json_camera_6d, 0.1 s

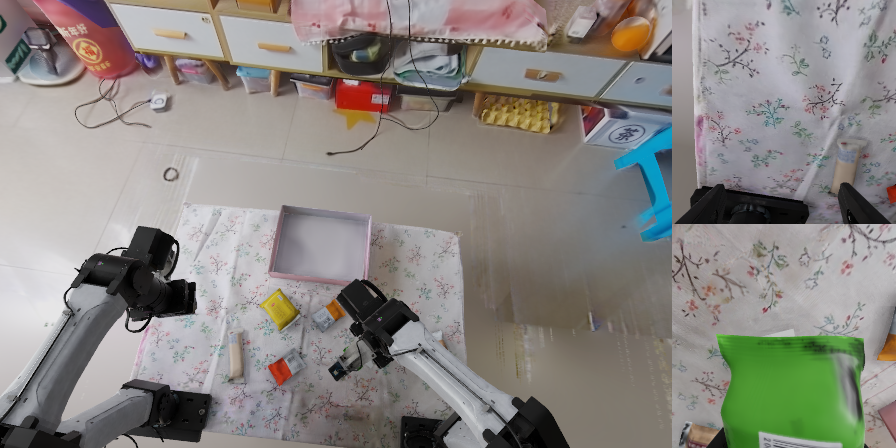R 83 261 814, -1 41 91, -61 -73 32, 55. L -343 179 787, -2 42 91, 99 -11 7, 75. Camera 920, 2 -41 -91
{"right": {"position": [0.083, 0.261, 0.814], "rotation": [-0.793, 0.555, -0.251, -0.609, -0.726, 0.319], "gripper": 0.055}, "left": {"position": [-0.343, 0.179, 0.787], "rotation": [-0.129, -0.902, 0.411, 0.991, -0.110, 0.070], "gripper": 0.075}}

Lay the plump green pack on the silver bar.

{"right": {"position": [0.097, 0.253, 0.816], "rotation": [-0.704, 0.648, -0.291, -0.710, -0.645, 0.281], "gripper": 0.052}, "left": {"position": [-0.344, 0.179, 0.787], "rotation": [-0.129, -0.902, 0.411, 0.991, -0.110, 0.070], "gripper": 0.076}}
